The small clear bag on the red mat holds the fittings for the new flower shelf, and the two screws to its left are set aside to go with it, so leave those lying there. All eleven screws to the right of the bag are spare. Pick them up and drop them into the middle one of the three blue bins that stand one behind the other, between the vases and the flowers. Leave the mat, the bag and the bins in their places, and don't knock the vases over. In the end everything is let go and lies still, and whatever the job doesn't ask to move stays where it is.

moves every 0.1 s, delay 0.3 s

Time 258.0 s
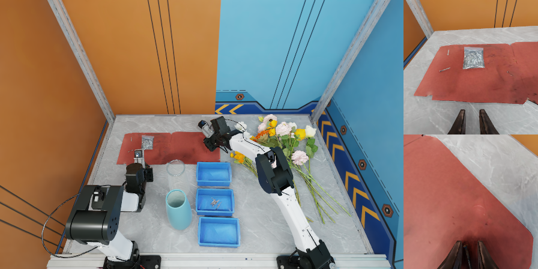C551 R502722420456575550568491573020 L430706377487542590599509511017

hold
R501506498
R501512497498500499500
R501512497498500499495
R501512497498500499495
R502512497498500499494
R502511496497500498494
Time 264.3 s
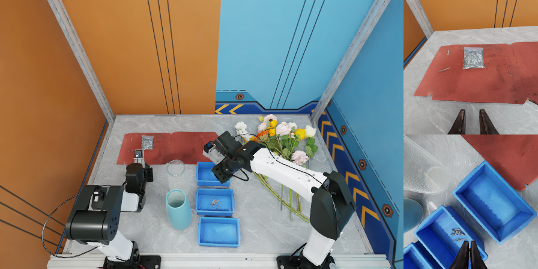C551 R511692351467592520570510570004 L430706377487542590599509511017

R494553489489505495500
R492549493491503497500
R494535493494501497500
R494524494495500498500
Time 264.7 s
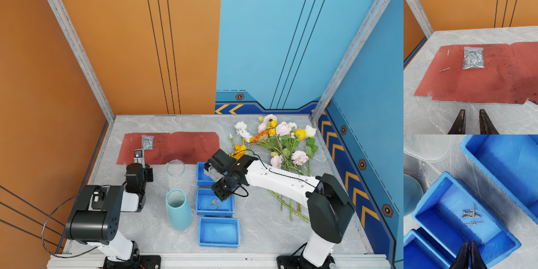C551 R513705339475597507575514565004 L430706377487542590599509511017

R496518493496500498500
R498517492496500497500
R499518491495500497500
R500518491495500496500
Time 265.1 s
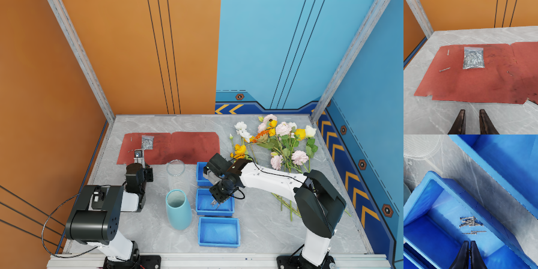C551 R511712339475597505576516563004 L430706377487542590599509511017

R500518490495500496500
R500518490495499496500
R500518490495499496500
R501518491495499496500
R501518491495499496500
R501518491495499496500
R501518491495500496500
R501518491495500496500
R501516491496500497500
R500513492496500497500
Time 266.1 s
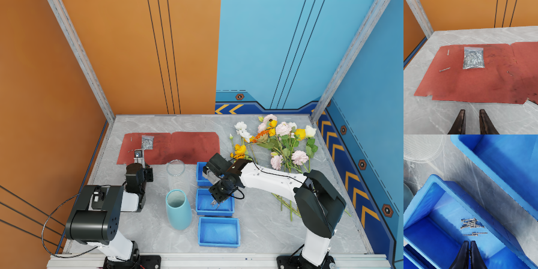C551 R511712339475597505576517563004 L430706377487542590599509511017

R500512493496499497500
R500511494497499497500
R500511494497500497500
R500511494497500497500
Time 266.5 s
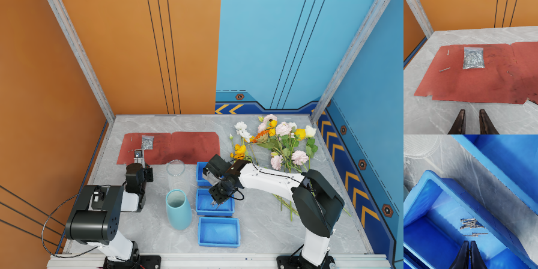C551 R511713338476597504576517563004 L430706377487542590599509511017

R500511494497500497500
R500511494497500497500
R500511495497500497500
R500511495497500497500
R500511495497500497500
R500511495497500497527
R500511495497500497527
R500509495497500498515
R500504497
hold
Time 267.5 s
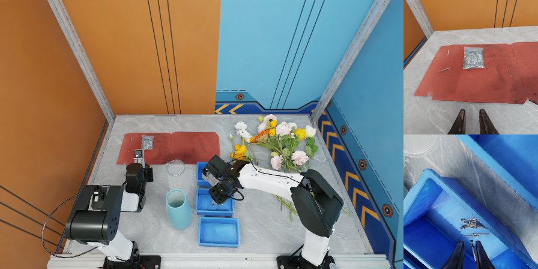C551 R511715337477597503576516562030 L430706377487542590599509511017

hold
R500490499
R500480499
R500459500
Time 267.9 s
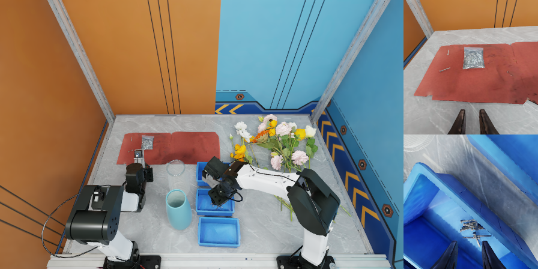C551 R511716337478597502577516562030 L430706377487542590599509511017

R500441500
R501428499
R505422496
R508431493
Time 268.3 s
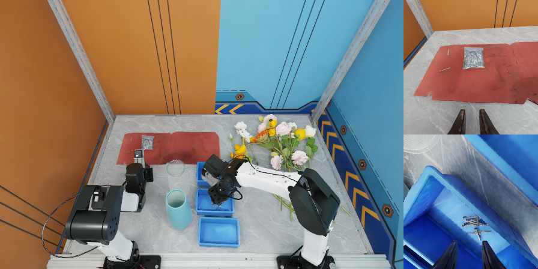C551 R510712337478598501577516562030 L430706377487542590599509511017

R511442491
R513460489498500497500
R512470490498500497500
R511482491498500498500
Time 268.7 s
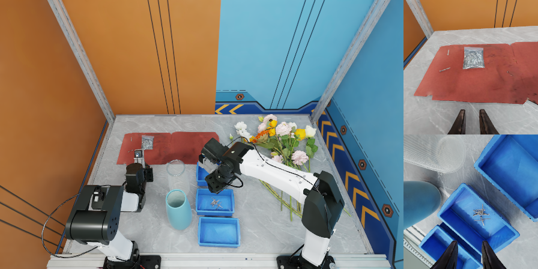C551 R508691340475597503576517562030 L430706377487542590599509511017

R508487494
R506490496
R504489498
R503489499
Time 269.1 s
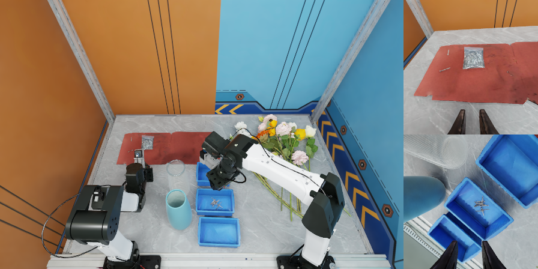C551 R509684338478597501577517562030 L430706377487542590599509511017

R502489499
R502489499
R502489500
R502489499
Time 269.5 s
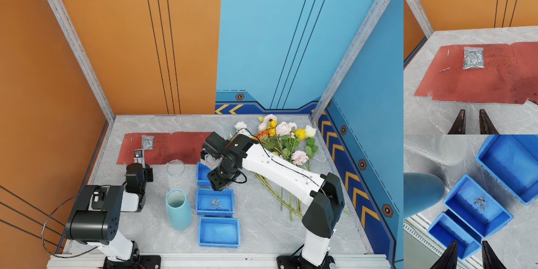C551 R510684337479598500577516562030 L430706377487542590599509511017

R502489499
R502489500
R502489500
R502489500
R502489500
R502489499
R501490500
R501491499
R501492500
R502492500
R501492500
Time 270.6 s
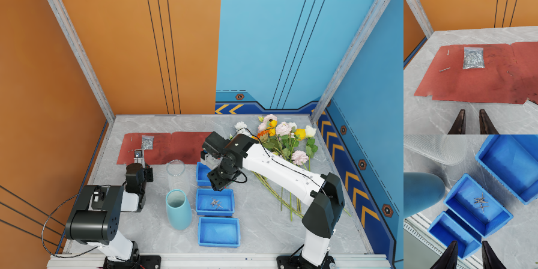C551 R510683337479598500577517562030 L430706377487542590599509511017

R501492500
R501492500
R501492500
R501492500
R501493500
R501494500
R501498500
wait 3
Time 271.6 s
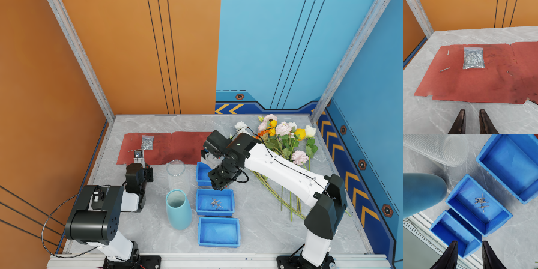C551 R510681337477597501577517562030 L430706377487542590599509511017

hold
hold
hold
hold
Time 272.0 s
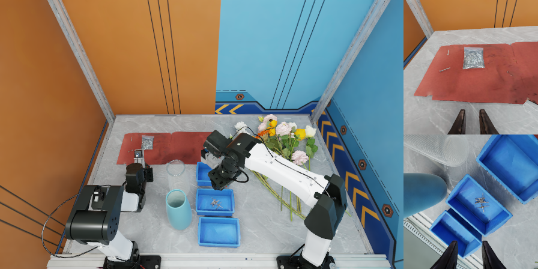C551 R510681337477597501577517562030 L430706377487542590599509511017

hold
hold
hold
hold
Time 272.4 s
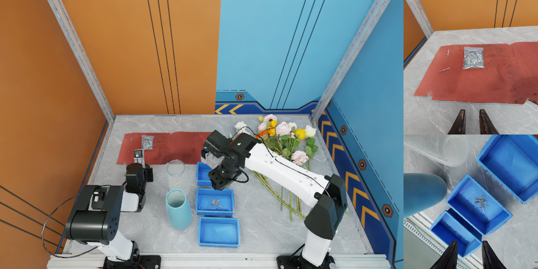C551 R510681337477597501576517562030 L430706377487542590599509511017

hold
hold
hold
hold
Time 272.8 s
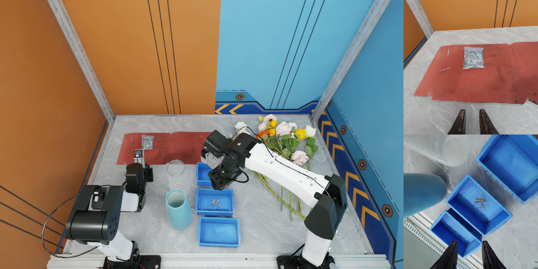C551 R510681337477597501576517562030 L430706377487542590599509511017

done
